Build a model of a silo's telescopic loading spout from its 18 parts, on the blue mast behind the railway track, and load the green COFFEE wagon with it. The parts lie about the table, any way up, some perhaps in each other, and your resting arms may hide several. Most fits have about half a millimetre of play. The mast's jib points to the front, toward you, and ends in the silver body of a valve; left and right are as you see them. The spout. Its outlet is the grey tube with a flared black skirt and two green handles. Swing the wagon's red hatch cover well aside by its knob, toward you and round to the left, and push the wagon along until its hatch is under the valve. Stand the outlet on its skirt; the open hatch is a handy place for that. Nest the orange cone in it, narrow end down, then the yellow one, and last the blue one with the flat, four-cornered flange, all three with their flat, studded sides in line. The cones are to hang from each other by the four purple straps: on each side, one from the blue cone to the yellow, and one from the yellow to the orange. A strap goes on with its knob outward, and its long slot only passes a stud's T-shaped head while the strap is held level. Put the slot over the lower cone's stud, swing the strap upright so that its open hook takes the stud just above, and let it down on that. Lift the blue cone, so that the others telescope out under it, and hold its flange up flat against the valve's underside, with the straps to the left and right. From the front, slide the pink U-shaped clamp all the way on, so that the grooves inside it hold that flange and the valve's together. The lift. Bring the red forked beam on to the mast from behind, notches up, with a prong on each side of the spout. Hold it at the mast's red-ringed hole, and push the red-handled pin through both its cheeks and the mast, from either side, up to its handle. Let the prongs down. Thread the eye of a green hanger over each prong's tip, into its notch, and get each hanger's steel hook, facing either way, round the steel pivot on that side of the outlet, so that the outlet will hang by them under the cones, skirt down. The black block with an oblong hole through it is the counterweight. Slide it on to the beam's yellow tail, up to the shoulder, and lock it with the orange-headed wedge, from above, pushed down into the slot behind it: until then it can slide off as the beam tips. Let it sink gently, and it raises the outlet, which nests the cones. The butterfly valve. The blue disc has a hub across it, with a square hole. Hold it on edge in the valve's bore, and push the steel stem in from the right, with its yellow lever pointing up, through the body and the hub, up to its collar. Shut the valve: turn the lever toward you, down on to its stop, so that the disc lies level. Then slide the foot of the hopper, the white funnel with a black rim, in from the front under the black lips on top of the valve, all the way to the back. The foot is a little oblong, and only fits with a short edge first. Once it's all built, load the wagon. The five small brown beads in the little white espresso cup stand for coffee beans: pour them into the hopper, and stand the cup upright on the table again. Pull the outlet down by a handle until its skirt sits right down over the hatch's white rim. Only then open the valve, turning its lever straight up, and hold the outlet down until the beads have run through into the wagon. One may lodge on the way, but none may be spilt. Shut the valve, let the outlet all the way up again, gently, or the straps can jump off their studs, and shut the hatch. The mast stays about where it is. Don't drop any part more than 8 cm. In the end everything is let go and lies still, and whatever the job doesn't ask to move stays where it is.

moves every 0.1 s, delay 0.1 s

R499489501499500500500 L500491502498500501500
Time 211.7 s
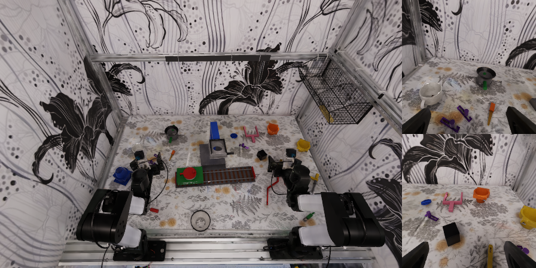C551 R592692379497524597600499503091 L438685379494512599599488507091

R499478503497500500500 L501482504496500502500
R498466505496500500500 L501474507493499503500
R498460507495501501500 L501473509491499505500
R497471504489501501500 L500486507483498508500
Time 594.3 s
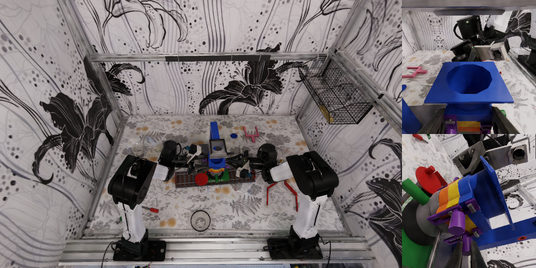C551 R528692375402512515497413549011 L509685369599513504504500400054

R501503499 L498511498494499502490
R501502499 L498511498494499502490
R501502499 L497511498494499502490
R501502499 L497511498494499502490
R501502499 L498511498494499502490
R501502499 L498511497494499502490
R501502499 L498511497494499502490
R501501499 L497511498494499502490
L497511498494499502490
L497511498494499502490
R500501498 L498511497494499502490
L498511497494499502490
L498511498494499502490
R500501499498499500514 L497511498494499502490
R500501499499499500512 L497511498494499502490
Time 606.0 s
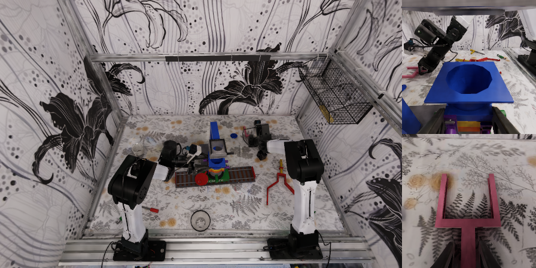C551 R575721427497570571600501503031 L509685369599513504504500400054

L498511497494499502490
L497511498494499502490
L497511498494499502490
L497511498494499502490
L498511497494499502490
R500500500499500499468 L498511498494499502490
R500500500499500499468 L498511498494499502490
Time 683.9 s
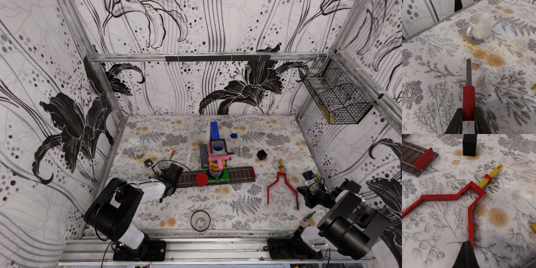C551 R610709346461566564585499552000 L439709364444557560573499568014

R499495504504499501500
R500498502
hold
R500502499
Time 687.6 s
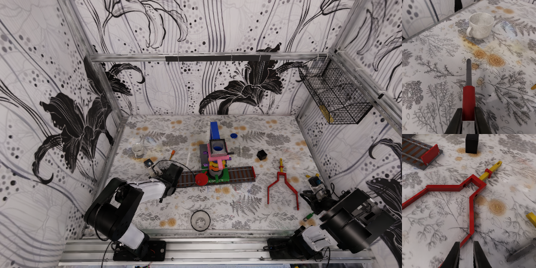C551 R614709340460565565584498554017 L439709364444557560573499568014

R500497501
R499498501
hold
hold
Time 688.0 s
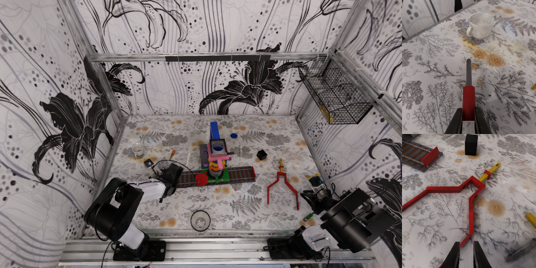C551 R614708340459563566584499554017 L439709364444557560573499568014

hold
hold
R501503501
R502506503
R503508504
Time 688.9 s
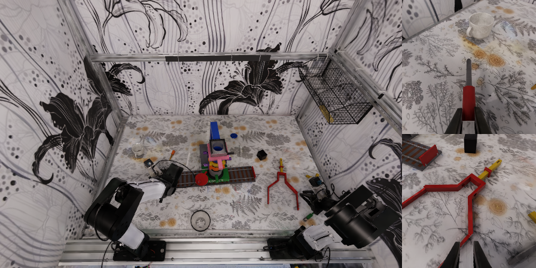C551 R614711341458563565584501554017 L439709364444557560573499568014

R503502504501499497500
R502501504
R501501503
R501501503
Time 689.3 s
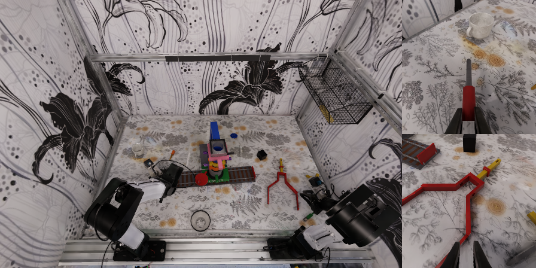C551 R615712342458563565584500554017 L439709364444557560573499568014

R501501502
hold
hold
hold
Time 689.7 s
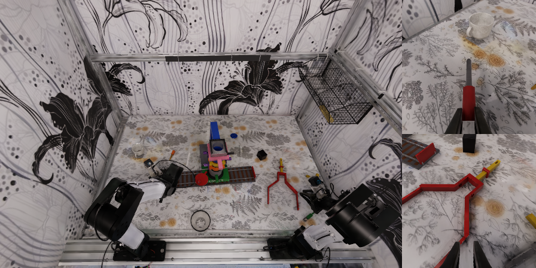C551 R615712342458563566584499554017 L439709364444557560573499568014

hold
hold
R496506504
R493511509
R491514510
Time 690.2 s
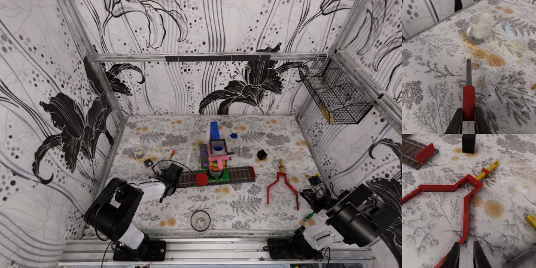C551 R615712344458563566584498555017 L439709364444557560573499568014

R492515508
R497511505
R499510505
R499509504
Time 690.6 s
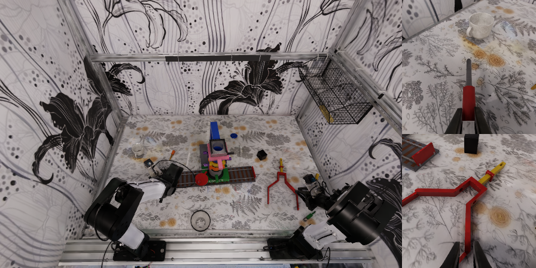C551 R612715347457562565583498556017 L439709364444557560573499568014

R497510503
R496511503
R496511503
R496510503
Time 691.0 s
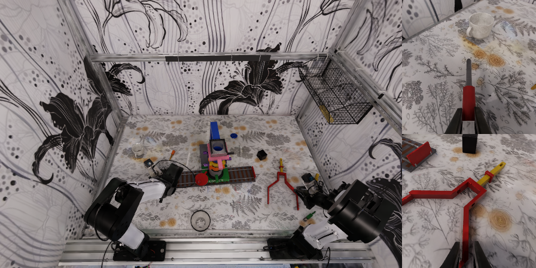C551 R611717349458562566583498555017 L439709364444557560573499568014

R498508501
R500506499
R500505497
R499505496
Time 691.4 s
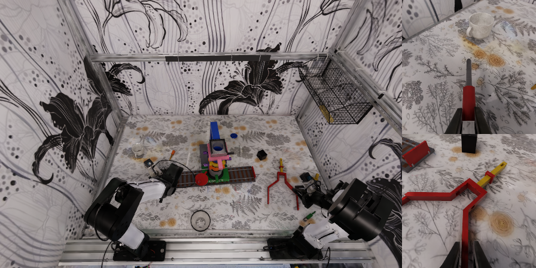C551 R611718350458562566584498555017 L439709364444557560573499568014

R499505496
R499505496
R499504497
R500503498
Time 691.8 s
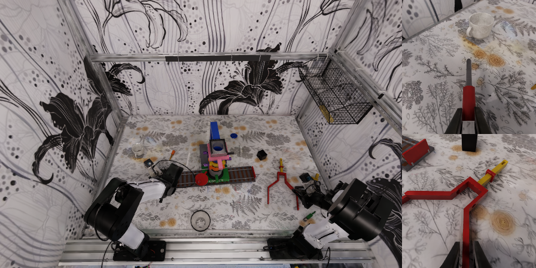C551 R611718350458563566584499555017 L439709364444557560573499568014

R500502499
hold
hold
hold
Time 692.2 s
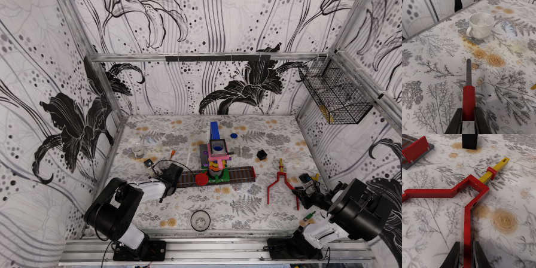C551 R610719349459563565584499554017 L439709364444557560573499568014

hold
R500500500501500500482
R500500500501499500482
R500499500501499500493
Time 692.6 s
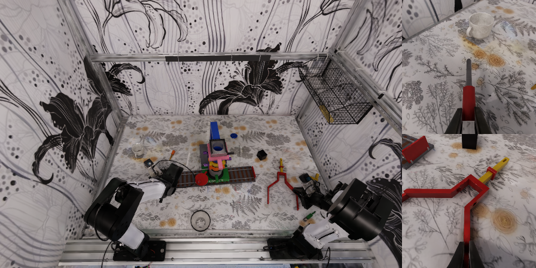C551 R610719349459563565584499554007 L439709364444557560573499568014

R500499500501499500493
R500499500500499500493
R499491500
R499483500
R500469500
R502456502
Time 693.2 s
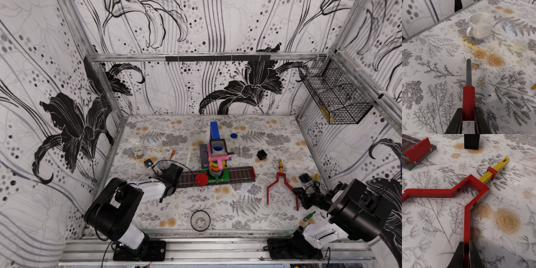C551 R610718348457564564584501555007 L439709364444557560573499568014

R503463503
R501478501
R498492498
R499495499
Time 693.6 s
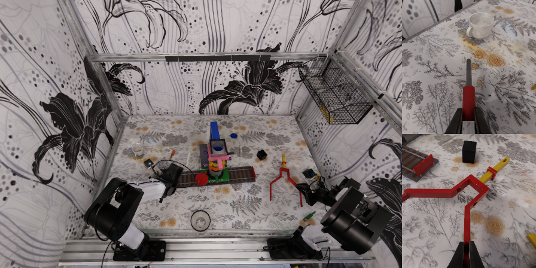C551 R610709349458564565584498555007 L439709364444557560573499568014

R501494501
R502494502
R503493503
R503494503
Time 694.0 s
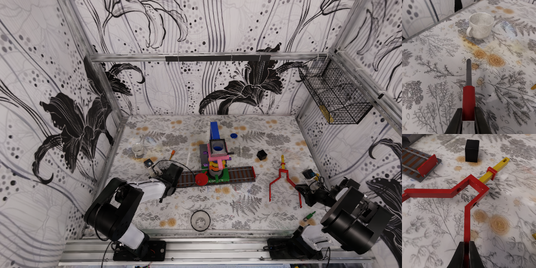C551 R610709348457564564584501555007 L439709364444557560573499568014

R503495503
R501497501
R501498501
hold
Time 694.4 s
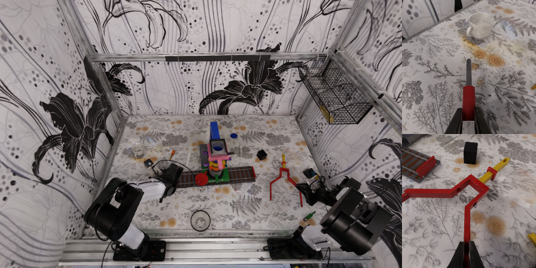C551 R610708349458564565583499555007 L439709364444557560573499568014

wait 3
R497486505499500503493 L503495504496503500490
R494472509496500505493 L506490507492506500490
R492460513495500507493 L509485511488509500490
R490470508494500507493 L508488508490508500490
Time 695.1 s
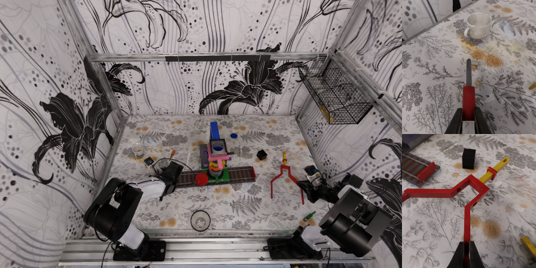C551 R611702352458563565583498556007 L440707366446559560575501567014

R484476507490501511493 L507494505487510500490
R479478508486501514493 L507499503485511501490
R477472514485501514493 L508498506484513500490
R484479511487502511493 L509497506488511499490
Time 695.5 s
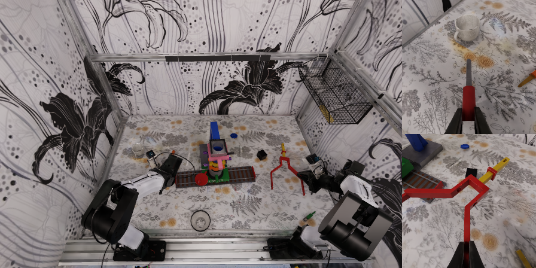C551 R607690357452563561581506558007 L442703369451564558580507560014

R483485510485503511493 L510498505487512499490
R481487512484503511493 L510500504486513499490
R478481518484502511493 L511498507486514499490
R484486515487502508493 L509500506488512499490
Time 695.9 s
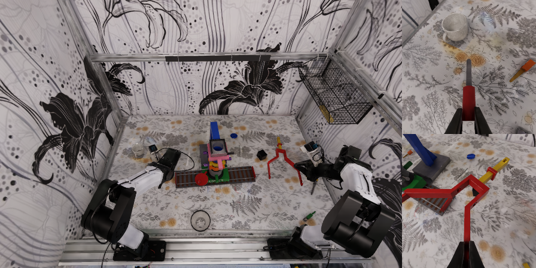C551 R601681362446564555580517558007 L444701372457571556585511551014

R483488515488502507493 L510502505487512499490
R480489516487502506493 L511504505486514499490
R476484521488501505493 L512503506486515499490
R482488518490501503493 L510504504488513499490
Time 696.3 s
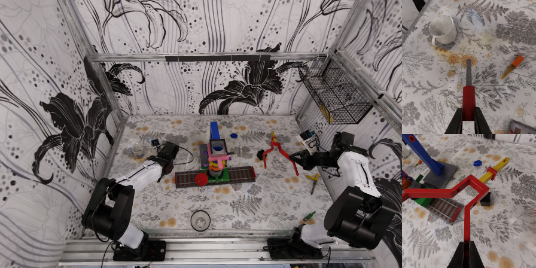C551 R595674368442565549577526558007 L446698375464576554590514540014

R482490518491502502493 L511504504488513499490
R480492519491501501493 L511504504488514498490
R475488524492500500493 L513503507487516498490
R482491520494500500493 L511503505490513498490
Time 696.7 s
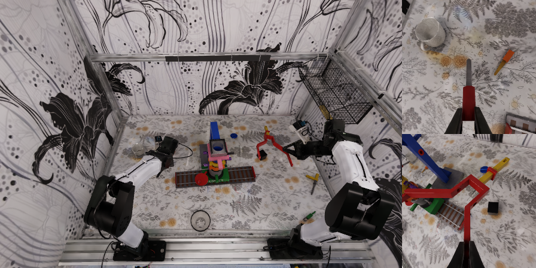C551 R587667374439566544575531558007 L448697378471581551594516528014

R481492519496501499493 L512503505490514498490
R478493520496501498493 L512504503489515497490
R471490525497499497493 L513503506489517497490
R479492522 L511503505491514497490
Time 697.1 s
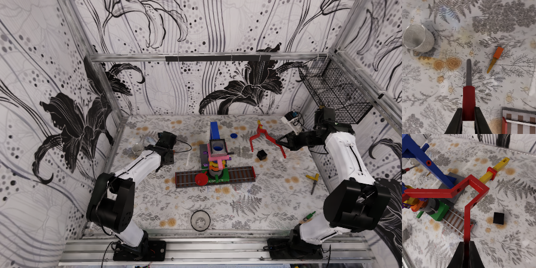C551 R579662379438568541574531560007 L450696380478585548597517516014

R480494521499500497493 L512503504491515497490
R477495520500500497493 L513503503490516496490
R469492524502499496493 L514502506490517496490
R475495521502499497493 L512502504492514496490
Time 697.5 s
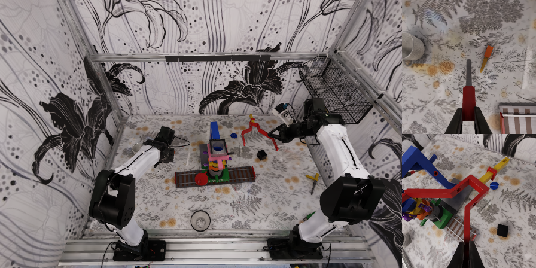C551 R571657384438568539572529563007 L452695383485588545599515502014

R476494523503500496493 L512503503492515496490
R475494525505500496493 L513503502492516496490
R467491527506499495493 L514502505491518495490
R473494523506500496493 L512502503493515495490
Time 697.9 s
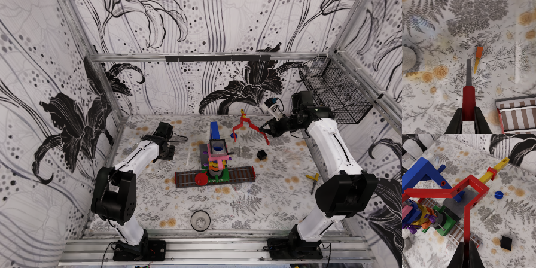C551 R561653388438569538570525567007 L454694385493591541598513488014

R473494524507500496493 L513503502493515495490
R472495524508501495493 L513503501493516494490
R464492527510499495493 L515502504493518494490
R470494524509500496493 L513502503494515494490
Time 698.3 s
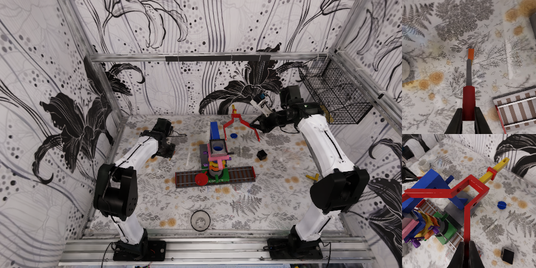C551 R551649392439569539567518572007 L456693387500593537596510475014

R470496523510501497493 L513502501494516494490
R468498523511501497493 L514502501494517493490
R460497524512500496493 L515501502494518492490
R467497523511500497493 L513502502495515493490
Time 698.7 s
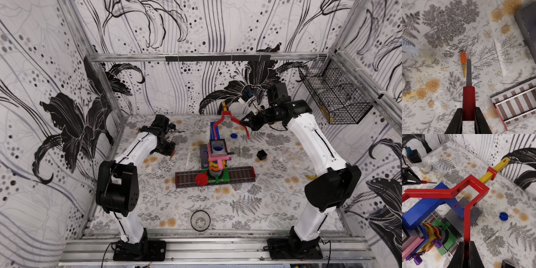C551 R540648394440568541564511576007 L458692388508594534592505462014

R470507522511502498493 L515501501495518492490
R472517520510503499493 L516500501495521491490
R477519519508503500493 L515501501495518491490
R484525515507503500493 L516500501496521489490
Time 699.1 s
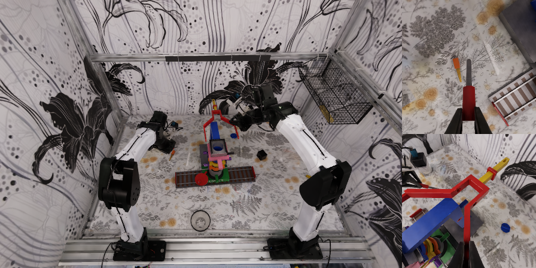C551 R530651396440567543562505578007 L460690390517594530586500449014

R493526517507504501493 L519499499496524488490
R498537515505504500493 L520497501497527485490
R498535513506503501493 L521496500497528484490
R498528512507503502493 L521496498498528482490
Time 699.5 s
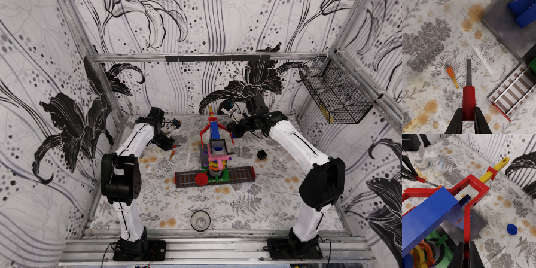C551 R528663397441569543562505578007 L462689393529593524574494433014

R497525511508503502493 L522495496499528481490
R498516509509503502493 L522494495501528480490
R498512506509503502493 L522492496502528479490
R498501506509503503493 L521490496504527478490
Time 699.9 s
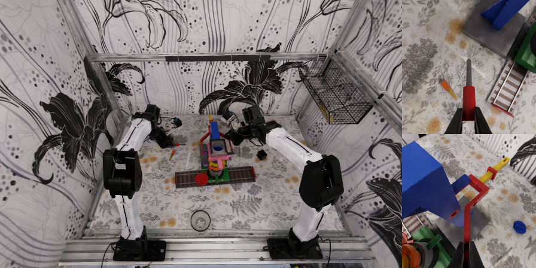C551 R528675397441569542562505578007 L465687395545588517555488417014

R498494506508502502493 L521489496505526477490
R498490506507503502493 L520487495506524475490
R498490506506503502493 L520485496507523474490
R498490506506503501493 L520483497509521473490
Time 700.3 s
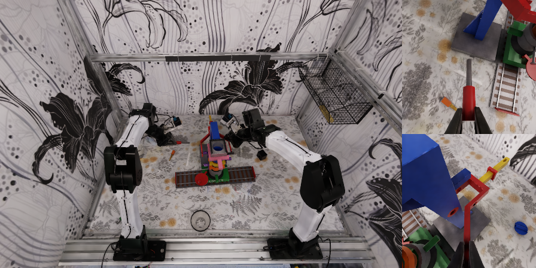C551 R528677396441568544562504578007 L468684396561579511532488406014

R498492506506502501493 L520482498510519474490
R498493505505502501493 L518485496507514478490
R499495504504501501493 L517485497505511481490
R499497503 L516487497503508483490
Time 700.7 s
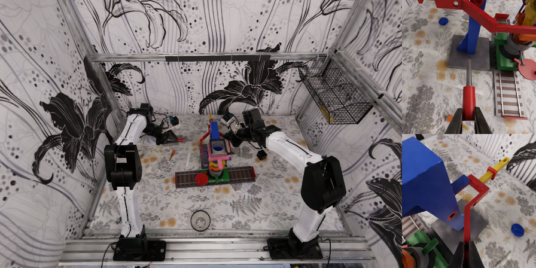C551 R528676397441566547564501577007 L470681397574567508515495401014

R500498502 L516488499503507483490
L515489499502506484490
L515490500502505484490
L514490500502505485490
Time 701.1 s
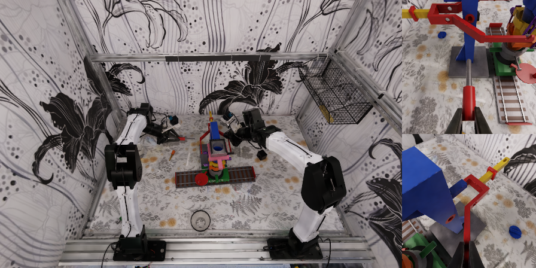C551 R527675398441564549564500577007 L473678397579561507509500400014

L512492500501504487490
L510494499499503489490
L509496500498502490490
L508496499498502491490
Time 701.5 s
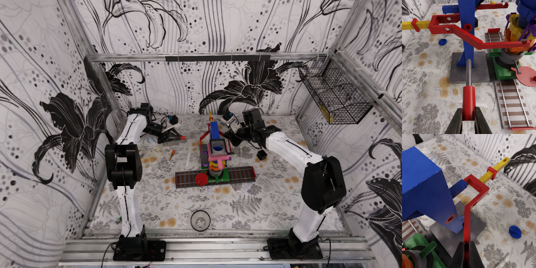C551 R527675398441564549564500577007 L474677398582557507506503400014

L508497499497502491490
L508497499497502491490
L507497498497501492490
L505497497497501494490
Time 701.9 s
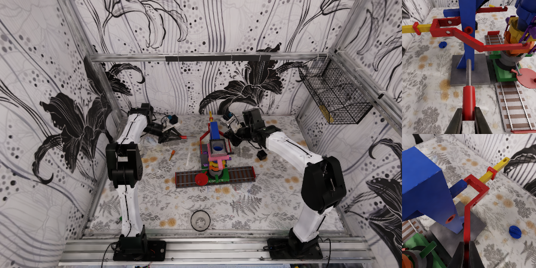C551 R527675398441564549564500577007 L475677398584554506505503400014

L504496497498500496490
L502498497
hold
hold
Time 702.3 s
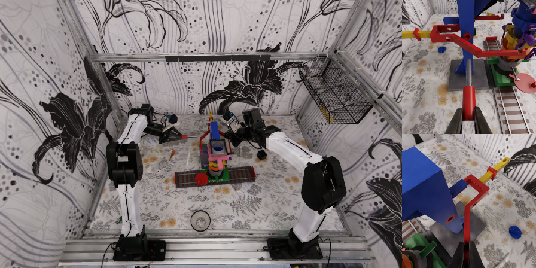C551 R527675398441564549564500577007 L476676398586550505505501400014

hold
L500502499
hold
hold
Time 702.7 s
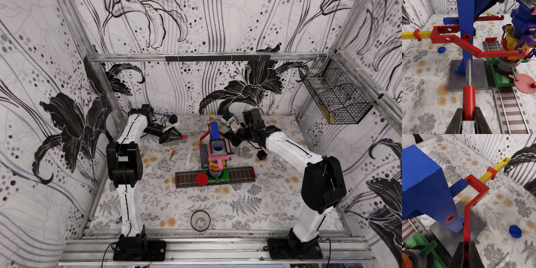C551 R528675398441565549564500577007 L476676398587550505505501400014

hold
hold
hold
hold
